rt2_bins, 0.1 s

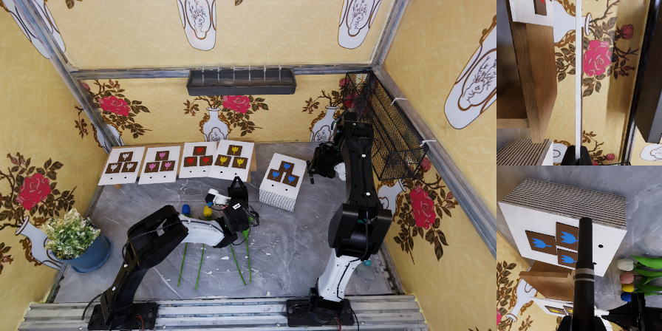R 380 -308 242, 28 35 -89, -94 29 -18, 15. L 407 -52 159, 100 8 2, -2 0 100, 3. Camera -132 -97 878, 64 0 -76, -2 -100 -2

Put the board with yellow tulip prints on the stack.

0 128 128 128 128 128 128 255 123 111 127 127 127 122 255
